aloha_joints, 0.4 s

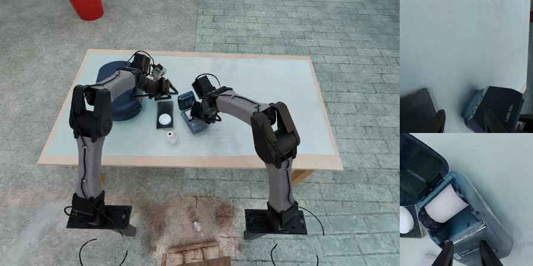R joints 34 120 90 -37 -3 43, 400 -27 60, 29 27 -92, -11 -94 -31, 32. L joints -12 134 106 -33 41 -21, 511 94 78, 22 -71 -67, -12 -70 71, 46. Camera -132 -27 843, 51 -1 -86, 2 -100 2
[-0.201, 2.332, 1.858, -0.584, 0.721, -0.374, 0.50, 0.595, 2.089, 1.575, -0.639, -0.047, 0.754, 0.35]

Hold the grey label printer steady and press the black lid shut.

[-0.211, 2.360, 1.863, -0.499, 0.808, -0.399, 0.30, 0.638, 1.932, 1.342, -0.371, 0.048, 0.455, 0.80]
